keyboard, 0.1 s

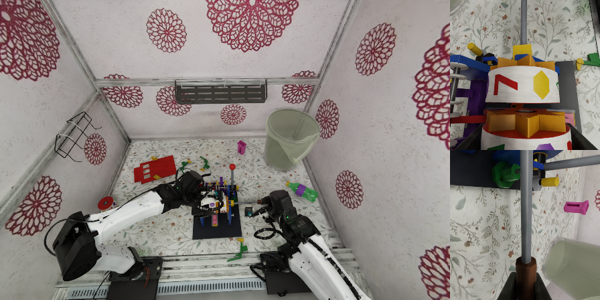R 174 736 336, -22 70 68, -4 -70 71, 16. L -51 728 319, 62 77 15, 5 15 -99, 72. Camera 884, 0 76 65, 100 0 0

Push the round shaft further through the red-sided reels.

R> x16 L> d1 f2 x3
